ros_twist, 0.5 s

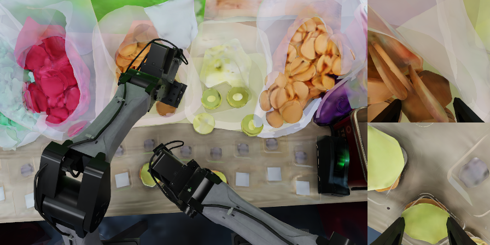R 186 0 32, 15 13 -98, 60 -80 -1, 56. L 455 28 39, 35 -20 -91, -48 -88 0, 71. Camera 149 -6 761, 27 -1 -96, -5 -100 -1

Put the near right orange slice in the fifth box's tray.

right_twist: {linear: {x: 0.004, y: -0.003, z: 0.043}, angular: {x: 0.00, y: 0.00, z: -0.02}}
right_gripper: {position: 0.059}
left_twist: {linear: {x: 0.010, y: -0.005, z: -0.023}, angular: {x: 0.00, y: 0.00, z: 0.00}}
left_gripper: {position: 0.071}
